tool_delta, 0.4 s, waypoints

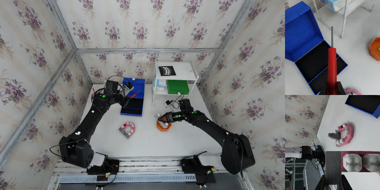R 130 701 365, -91 42 3, 40 83 39, 21. L -82 623 480, 52 67 53, 69 4 -73, 12. Camera 882, 1 77 63, 100 -1 0

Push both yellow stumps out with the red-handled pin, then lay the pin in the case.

R442502524491463419479 L499476484507491486488
